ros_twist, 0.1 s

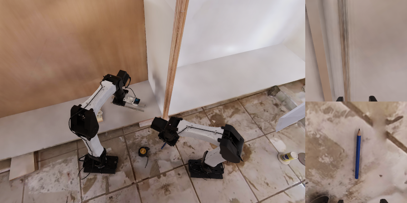R 124 -78 103, 9 1 -100, -53 -85 -6, 37. L 328 199 170, 11 -5 -99, -96 25 -12, 27. Camera -184 4 992, 54 1 -84, 4 -100 1

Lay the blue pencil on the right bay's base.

right_twist: {linear: {x: -0.015, y: 0.028, z: -0.059}, angular: {x: -0.08, y: -0.01, z: 0.01}}
right_gripper: {position: 0.035}
left_twist: {linear: {x: 0.000, y: 0.000, z: 0.000}, angular: {x: 0.00, y: 0.00, z: 0.00}}
left_gripper: {position: 0.028}
